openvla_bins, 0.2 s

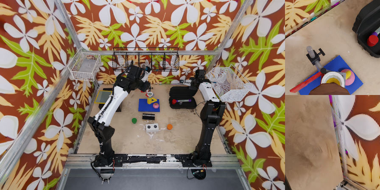R 432 -101 1015, 1 -6 100, 18 -98 -6, 0. L 29 -74 764, 50 -5 87, 76 50 -41, 40. Camera 896, -1 -63 -78

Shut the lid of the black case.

128 137 130 130 129 128 0 138 121 138 128 127 127 100
